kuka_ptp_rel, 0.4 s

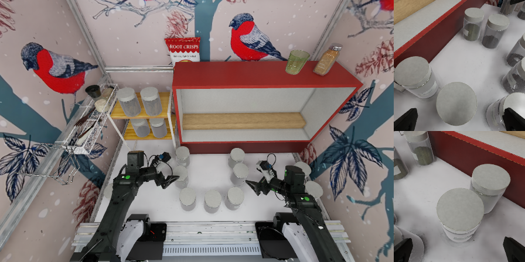R joints -2 31 20 -28 -38 -26, 211 -209 153, 63 59 -50, 68 -73 -1, 92. L joints -1 51 37 -36 48 40, 226 178 193, 43 -75 -51, -86 -50 1, 92. Camera -123 66 883, 65 0 -76, -1 -100 0

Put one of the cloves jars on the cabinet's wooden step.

R: PTP_REL {A1 2.23, A2 0.38, A3 -0.48, A4 -1.06, A5 3.86, A6 1.05}
